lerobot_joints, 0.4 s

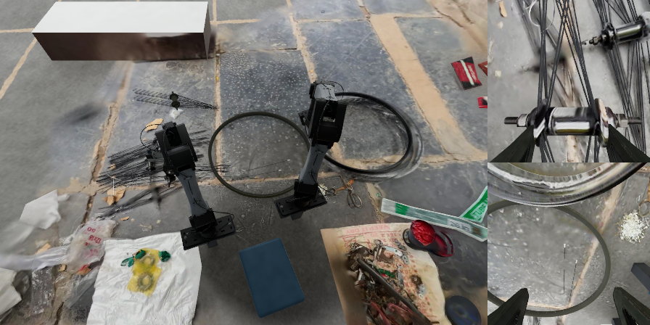R joints -29 103 79 -67 0 60, 280 -358 239, -2 1 -100, -100 -1 2, 92. L joints 5 114 67 -39 -22 -68, 347 295 142, 3 38 -93, 96 -27 -8, 72. Camera -344 167 1143, 52 -17 -84, -32 -95 0
{"right_j1.pos": -29.4, "right_j2.pos": 102.7, "right_j3.pos": 78.5, "right_j4.pos": -67.0, "right_j5.pos": 0.0, "right_j6.pos": 60.1, "right_grip.pos": 99, "left_j1.pos": 5.2, "left_j2.pos": 113.8, "left_j3.pos": 67.3, "left_j4.pos": -39.5, "left_j5.pos": -22.0, "left_j6.pos": -67.7, "left_grip.pos": 78}

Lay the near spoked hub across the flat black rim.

{"right_j1.pos": -29.4, "right_j2.pos": 102.7, "right_j3.pos": 78.5, "right_j4.pos": -67.0, "right_j5.pos": 0.0, "right_j6.pos": 60.1, "right_grip.pos": 100, "left_j1.pos": -3.5, "left_j2.pos": 109.6, "left_j3.pos": 67.4, "left_j4.pos": -38.6, "left_j5.pos": -24.1, "left_j6.pos": -65.9, "left_grip.pos": 34}
